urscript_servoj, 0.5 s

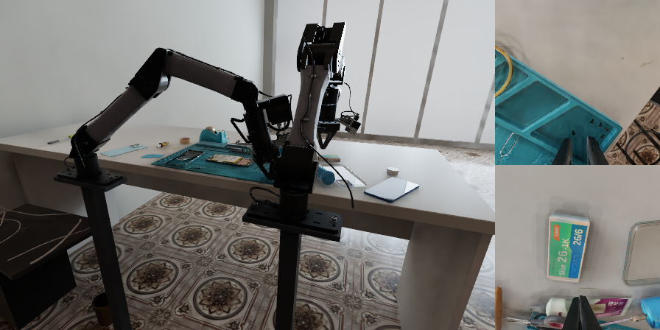R joints -2 123 103 -69 0 65, 416 -324 57, 1 1 -100, -93 -38 -1, 1. L joints -71 141 122 -55 1 -16, 180 -204 17, 9 -26 -96, -82 -56 8, 15. Camera -526 -410 316, 87 34 -34, 37 -93 0
servoj([-0.0425, 2.1483, 1.7929, -1.1988, 0.0040, 1.1390]) # right
rq_move(251) # right
servoj([-1.2358, 2.4596, 2.1314, -0.9513, 0.0146, -0.2839]) # left
rq_move(213) # left

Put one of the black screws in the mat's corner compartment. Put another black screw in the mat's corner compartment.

servoj([0.1474, 1.6867, 1.2563, -1.1435, 0.0074, 1.0073]) # right
rq_move(255) # right
servoj([-1.1556, 2.2800, 1.9999, -1.1066, 0.0062, -0.5057]) # left
rq_move(183) # left
